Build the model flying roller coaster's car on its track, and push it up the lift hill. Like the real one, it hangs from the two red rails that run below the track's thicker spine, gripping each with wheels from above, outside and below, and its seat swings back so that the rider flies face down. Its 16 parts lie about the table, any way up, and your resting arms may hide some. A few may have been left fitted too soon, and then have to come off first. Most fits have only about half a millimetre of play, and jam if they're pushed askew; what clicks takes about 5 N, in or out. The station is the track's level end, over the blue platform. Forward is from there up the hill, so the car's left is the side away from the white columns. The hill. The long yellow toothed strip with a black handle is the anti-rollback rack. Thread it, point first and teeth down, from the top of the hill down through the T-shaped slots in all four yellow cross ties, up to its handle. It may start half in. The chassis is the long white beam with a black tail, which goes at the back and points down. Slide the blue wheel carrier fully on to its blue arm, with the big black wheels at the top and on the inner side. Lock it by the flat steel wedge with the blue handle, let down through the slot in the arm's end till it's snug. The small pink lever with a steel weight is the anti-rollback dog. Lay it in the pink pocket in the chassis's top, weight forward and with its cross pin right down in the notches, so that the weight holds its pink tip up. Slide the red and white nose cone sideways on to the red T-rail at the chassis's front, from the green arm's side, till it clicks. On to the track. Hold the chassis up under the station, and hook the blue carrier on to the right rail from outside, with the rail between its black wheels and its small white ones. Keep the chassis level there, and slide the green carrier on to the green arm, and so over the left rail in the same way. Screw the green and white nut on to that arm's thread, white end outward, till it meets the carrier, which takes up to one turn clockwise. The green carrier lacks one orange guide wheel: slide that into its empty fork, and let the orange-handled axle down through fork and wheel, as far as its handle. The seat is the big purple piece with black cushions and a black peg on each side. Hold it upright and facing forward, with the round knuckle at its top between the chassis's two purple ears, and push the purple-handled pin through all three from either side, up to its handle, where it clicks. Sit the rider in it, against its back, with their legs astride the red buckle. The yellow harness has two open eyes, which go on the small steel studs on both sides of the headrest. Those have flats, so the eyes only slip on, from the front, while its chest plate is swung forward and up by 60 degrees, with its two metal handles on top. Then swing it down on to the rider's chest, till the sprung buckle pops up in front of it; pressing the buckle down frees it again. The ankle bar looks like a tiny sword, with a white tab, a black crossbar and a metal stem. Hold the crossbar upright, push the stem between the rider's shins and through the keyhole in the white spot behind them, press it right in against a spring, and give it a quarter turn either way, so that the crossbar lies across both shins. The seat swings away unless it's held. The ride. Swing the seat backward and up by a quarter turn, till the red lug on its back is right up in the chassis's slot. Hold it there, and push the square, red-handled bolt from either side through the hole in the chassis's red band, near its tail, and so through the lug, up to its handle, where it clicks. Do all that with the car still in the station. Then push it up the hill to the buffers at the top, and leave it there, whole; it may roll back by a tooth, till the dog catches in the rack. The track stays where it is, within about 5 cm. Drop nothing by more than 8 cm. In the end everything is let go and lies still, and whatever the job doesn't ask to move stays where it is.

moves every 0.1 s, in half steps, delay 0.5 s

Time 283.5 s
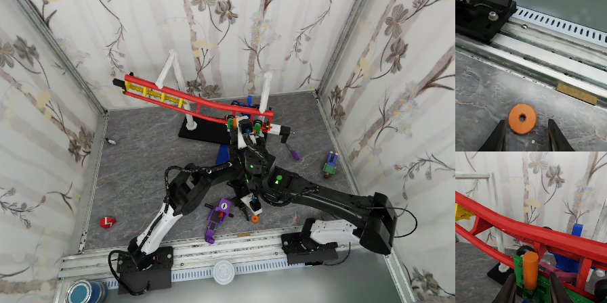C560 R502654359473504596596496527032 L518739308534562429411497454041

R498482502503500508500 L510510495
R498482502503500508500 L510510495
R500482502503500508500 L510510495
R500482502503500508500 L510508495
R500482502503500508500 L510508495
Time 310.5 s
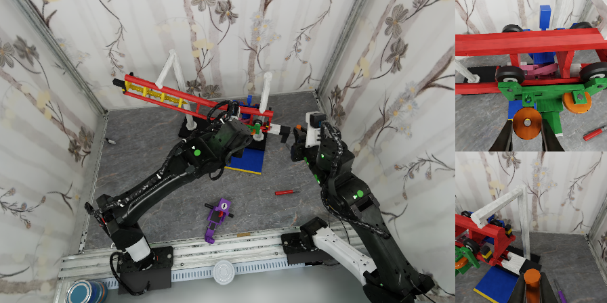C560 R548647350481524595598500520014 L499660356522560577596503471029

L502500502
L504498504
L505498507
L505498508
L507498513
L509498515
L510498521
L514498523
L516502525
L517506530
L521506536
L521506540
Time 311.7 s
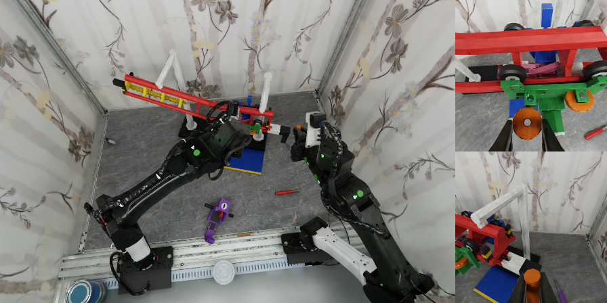C560 R548647350481524595598500520014 L499660356521560577596503471029

L500500500500500500490
hold
hold
L502496504
L504494504
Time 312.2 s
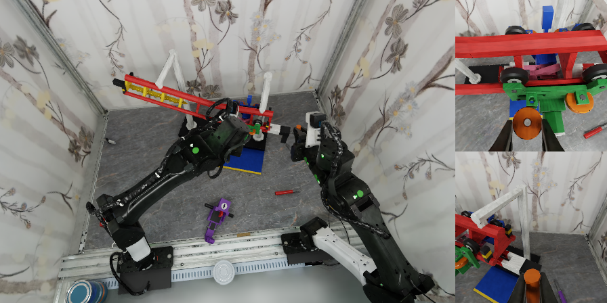C560 R548647350481524595598500520014 L499659356522561576595503470029

L504494504
L506494503502500498490
L508494503
L510494501
L510492503502502498490
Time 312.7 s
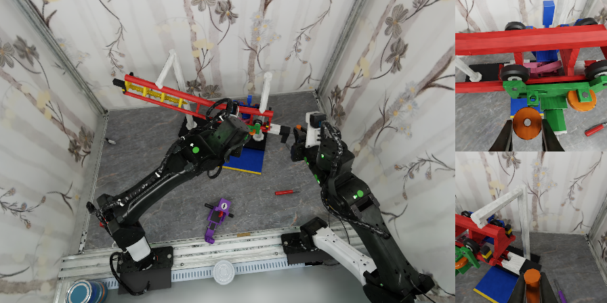C560 R548647350481524595598500520014 L498660356521562575595504470029

L510492503
L510492503
L510492503
L510494503
L510492503
L510494503
L508494503
L508494503
L508494503
L510494503
L510494503
L510494503
L508494503
L510494503
L508494503
L508496503
L508496503
L508496503
L508496503
L508496503
L508498503
L508498503
L508500503
L508500503
L508500503
L508502503
L510504505
L510504505
L510504505
L508506503
L508506503
L508506503
L508506503
L508506503
L508506503
L508506503
L508506503
L508506503
L508506503
L508506503
L506506505
L504504504
L502502504
L502502504
L502502504
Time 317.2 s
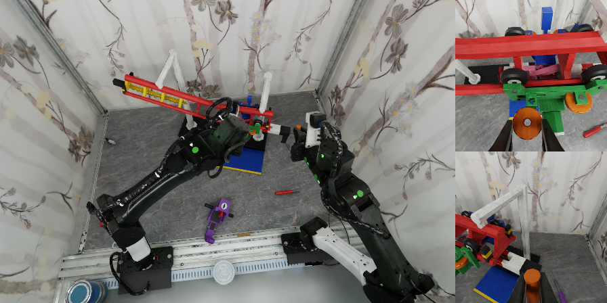C560 R548647350481524595598500520014 L499659356522561576595503470029

L502502504
L502502504
L502502504
L502502504
hold
L504502502
L504502500
L504502500
L502504500500500500490
L502504502
L502506502
L502506502498500502490
L504506502
L504504504
L496502498
L489502493
L487502491
L487502491
L487502491
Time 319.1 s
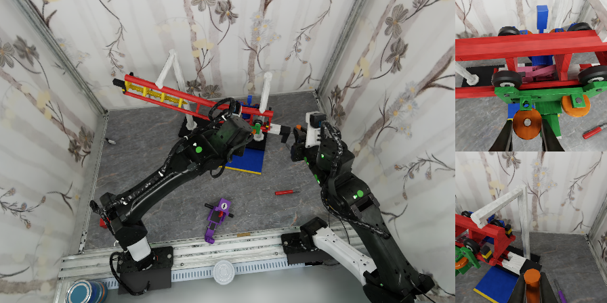C560 R548647350481524595598500520014 L501660357523561576595503469029

L487502491
L487502491
L487502491
L487502491
L487502491
L489502491
L489502491
L489502491
L489502491
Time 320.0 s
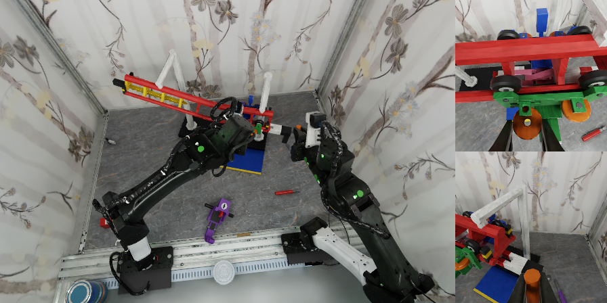C560 R548647350481524595598500520014 L502660357523561576595503469029

L489502491
L491502493
L491502493
L493502493
L493502493
L493502493
L492502495
L492502495
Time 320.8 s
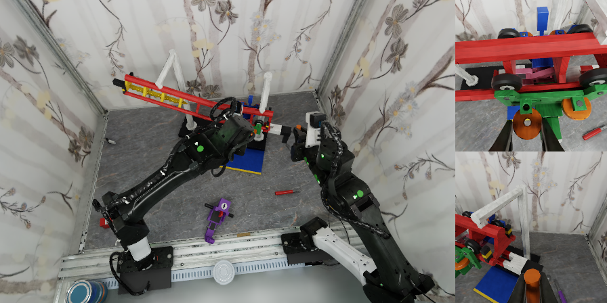C560 R548647350481524595598500520014 L501660357522561576595504469029

L492502495
L492502495
L492502495
L492502495
L494502495
L496502496
L500502498
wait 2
L502502504502500498490
L501502508504500496490
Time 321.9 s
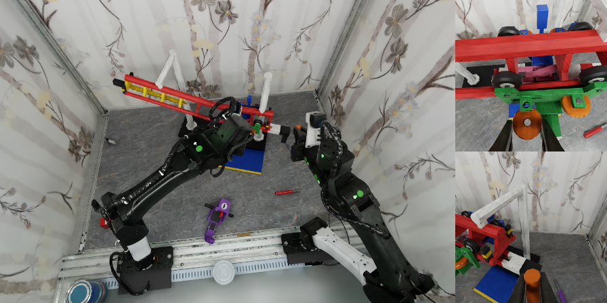C560 R548647350481524595598500520014 L500660356522562575595504469029

L501500512507500495490
L503500516507500495490
L506498521507500495490
L510498523507500495490
L512498525506500497490
L514498527506500497490
L515498529506500497490
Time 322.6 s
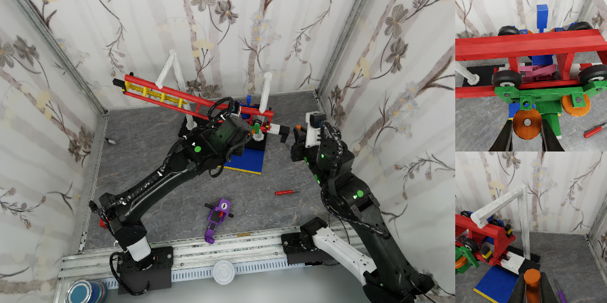C560 R548647350481524595598500520014 L499660357522561576595503469029

L517498532507498495490
L519498530507498495490
L520498526507498495490
L520498524506498497490
L520498522506500497490
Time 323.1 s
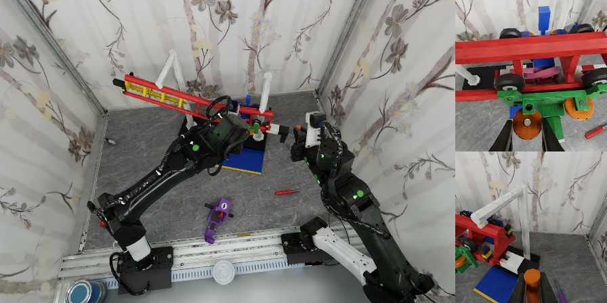C560 R548647350481524595598500520014 L499660358523562575595503469029

L518498522506500497490
L516498520506500497490
L516498520507498495490
L516498520507498495490
L516498520507498495490
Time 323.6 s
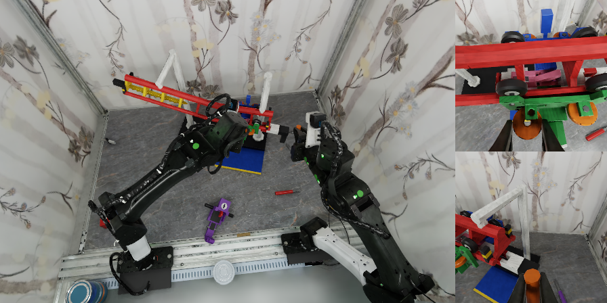C560 R548647350481524595598500520014 L499660359523561576595503469029

L516498520507498495490
L516498520507498495490
L516498520507498495490
L517498518507498495490
L513498513504498496490
L509498513
L509498511
L509498511
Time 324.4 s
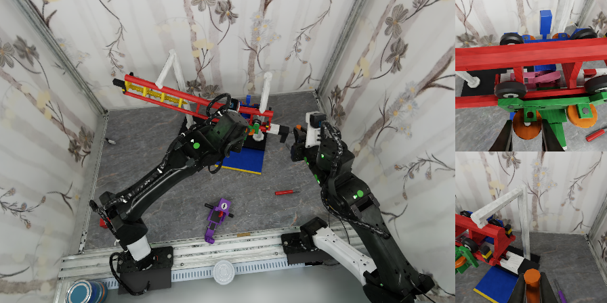C560 R548647350481524595598500520014 L499660360523561576595503469029

L507498511
L507498511
L507498511
L507498509
L507498509
L507498511
L507498509
L507498509
L503496506
L502492504502500498490
L502494504502500498514
L502494504502500498512
L502494504502500498508
L504494502
L504494502
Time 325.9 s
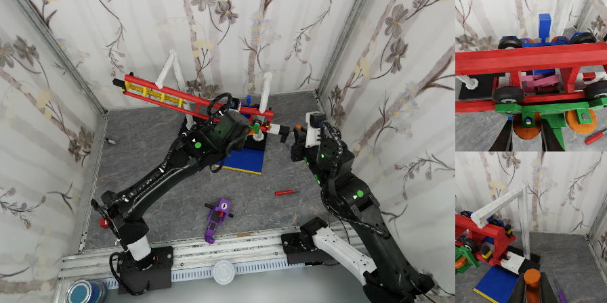C560 R548647350481524595598500520014 L500660360523560576595503469029

L504494502
L497480484
L493468467
L470476453500490498500
L445486443498478496500
L423502439497464494500
L407518442497456494500
L417520457498458496500
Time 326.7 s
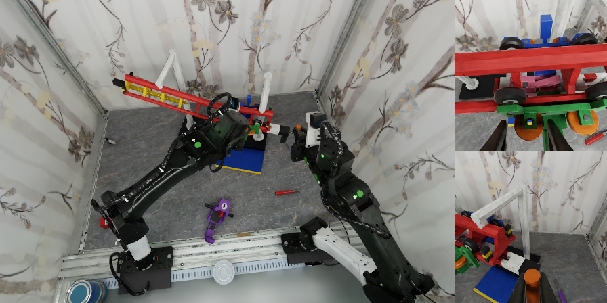C560 R548647350481524595598500520014 L500659361523560576595503469040

L417530461496458496505
L417530461497456494505
L421528461499460494500
R472490504504498502490 L421522459499460494500
R445480509505498507490 L419522459501460494500
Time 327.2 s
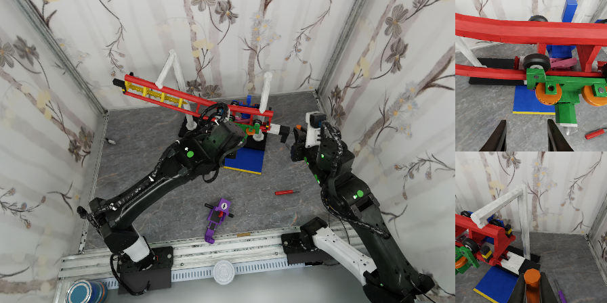C560 R548647350481524595598500520014 L490662352513562577599500484040

R425472513509498509490 L417526459499460494500
R424464521511502509490 L413530458498460496505
R432456522517506512490 L413530458499460494505
R438448521519508514490 L413530460498460496500
R436448518521506512490 L411532460498458496500
